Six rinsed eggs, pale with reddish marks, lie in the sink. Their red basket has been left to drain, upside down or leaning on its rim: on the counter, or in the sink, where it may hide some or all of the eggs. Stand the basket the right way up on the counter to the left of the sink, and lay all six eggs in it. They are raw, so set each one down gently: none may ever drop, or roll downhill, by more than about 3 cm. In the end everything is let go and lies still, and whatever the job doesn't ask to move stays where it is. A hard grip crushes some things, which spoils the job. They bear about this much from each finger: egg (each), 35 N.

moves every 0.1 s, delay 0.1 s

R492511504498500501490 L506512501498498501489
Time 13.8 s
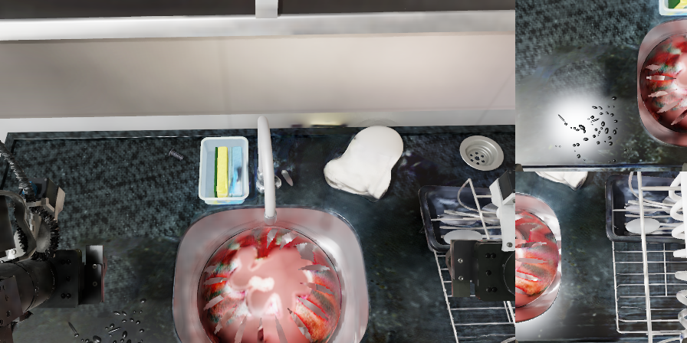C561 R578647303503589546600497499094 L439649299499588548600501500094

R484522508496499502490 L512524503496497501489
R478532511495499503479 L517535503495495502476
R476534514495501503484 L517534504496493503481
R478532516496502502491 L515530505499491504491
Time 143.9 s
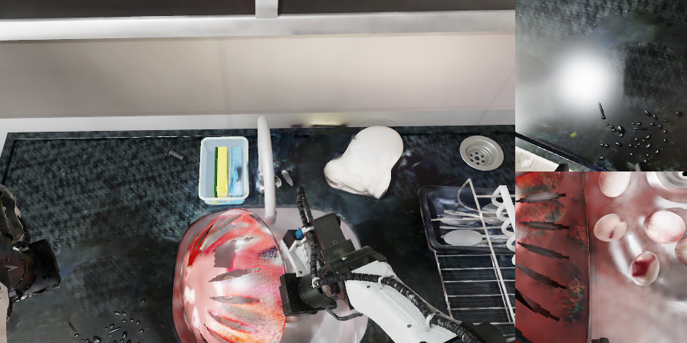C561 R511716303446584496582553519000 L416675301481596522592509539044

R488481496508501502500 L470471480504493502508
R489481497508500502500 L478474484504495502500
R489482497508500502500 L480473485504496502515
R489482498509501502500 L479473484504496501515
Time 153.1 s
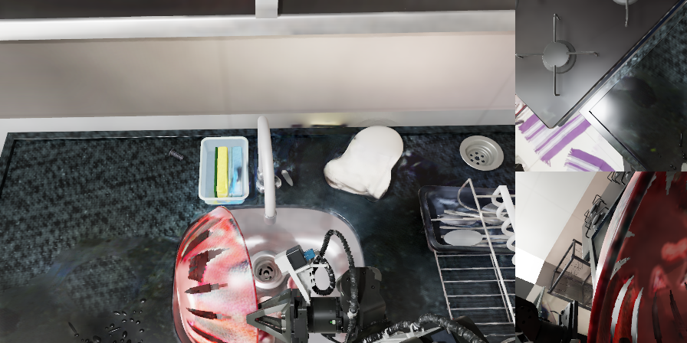C561 R498696294401513502511582555023 L374644274459586530571509570093

R497498502501500500495
R499500501500500500495
hold
hold
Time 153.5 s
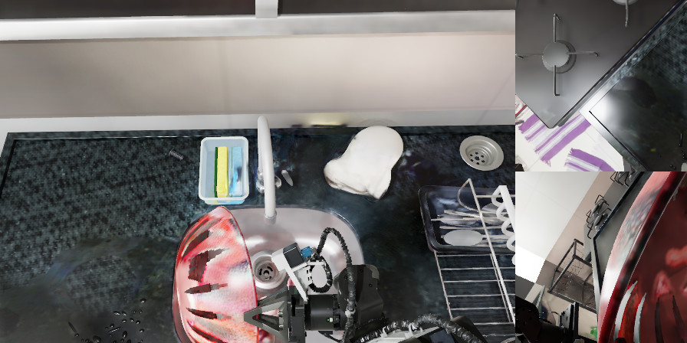C561 R497694294401512501510581557018 L374644274459586530571509570093

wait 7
R500500500500500500494
R500500500500500500494
hold
hold
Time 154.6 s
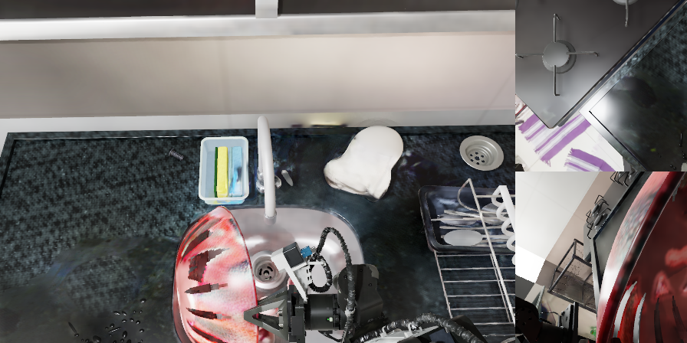C561 R497694294401512501510581557013 L374644274459586530571509570093

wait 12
R500500500500500500495
R500500500500500500495
hold
hold
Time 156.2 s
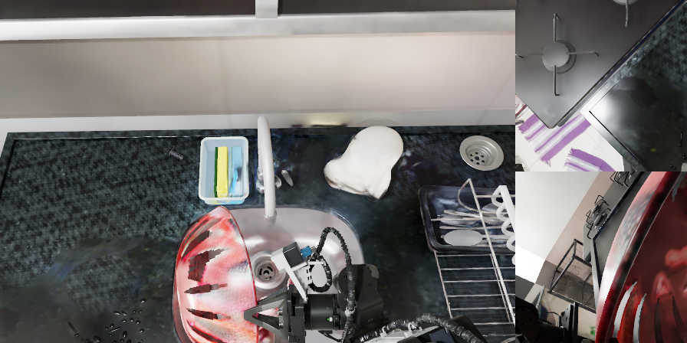C561 R497694295401512501510581557010 L374644274459586530571509570093

hold
R500500500500500500490
R500500500500500500490
R500500500500500500491
hold
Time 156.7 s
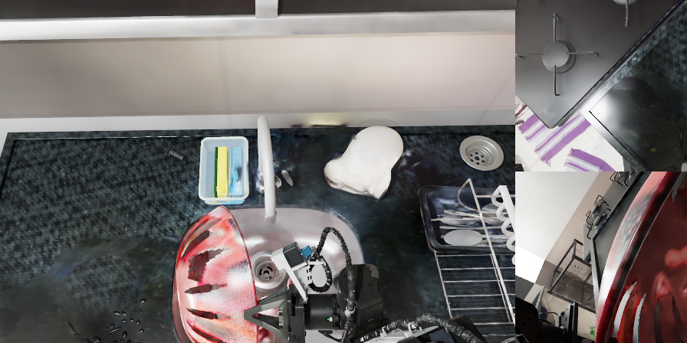C561 R497694295401512501510581557010 L374644274459586530571509570093

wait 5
R500494499
R500488497
R500478495
R499467493
R499459486508497498491
R498451477515492496491
R496458473520489493491
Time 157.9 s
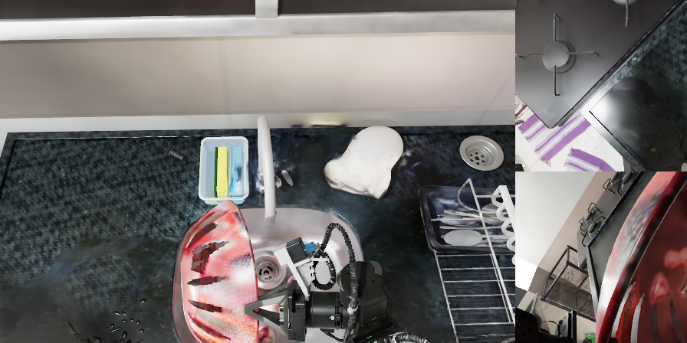C561 R497688295401515506515579560009 L374644274459586530571509570093

R495470473520489490492
R494484477520489488493
R494487484524490488493
R492485491528490489493
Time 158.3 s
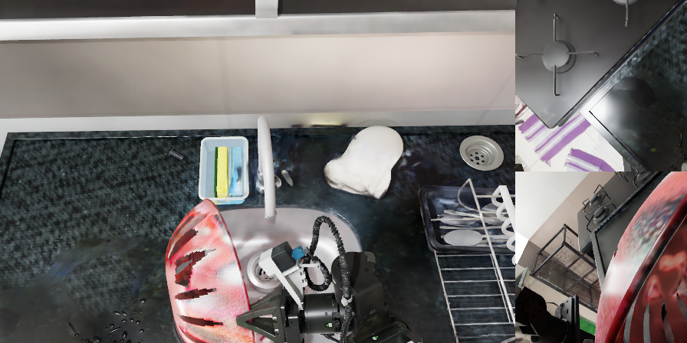C561 R494679288403523499515566573008 L374644274459586530571509570093

R490481494531490490493
R487480497533489491493
R485481499533487491493
R482484501533486492493
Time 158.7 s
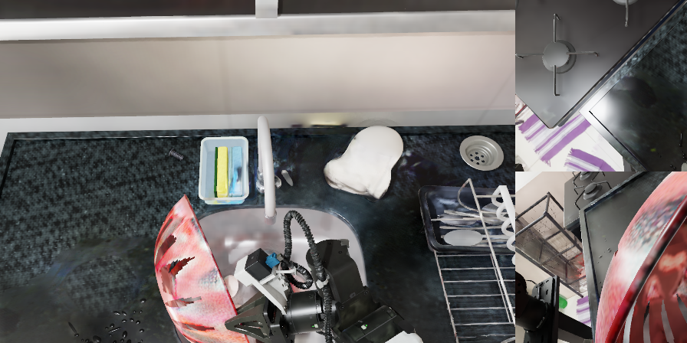C561 R490678287406535496515551585008 L374644274459586530571509570093

R480490504532485491493
R479499505529485490493
R479502505528485489493
R478502506528485489493
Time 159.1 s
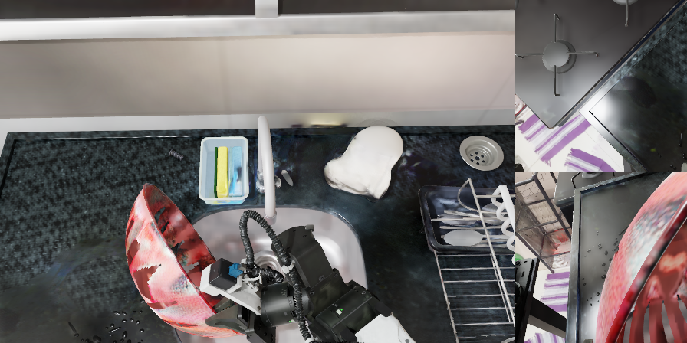C561 R482676288412548494505523597008 L374644274459586530571509570093

R477504505527484489493
R476506504526483489493
R477508504525483489493
R475511508527483489492
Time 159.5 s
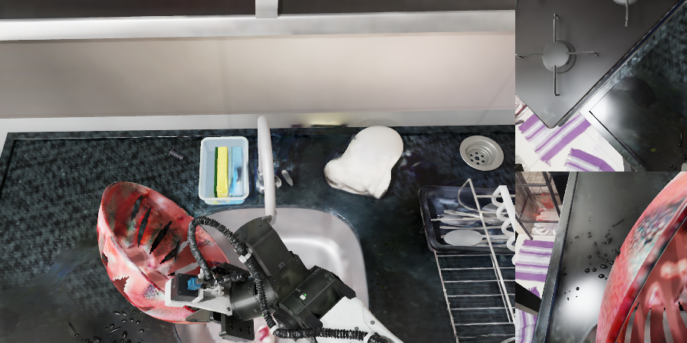C561 R474678288420560493493502600008 L374644274459586530571509570093

R474512511528483489493
R474512513527483489493
R476508512526483489493
R478508510525483488493
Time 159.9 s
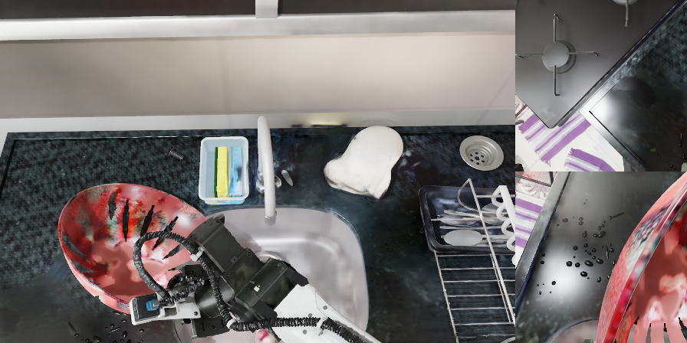C561 R465684290429571496476482595008 L374644274459586530571509570093

R479508509525483488493
R479506510525483488493
R480504511525483489493
R480502513525484489493
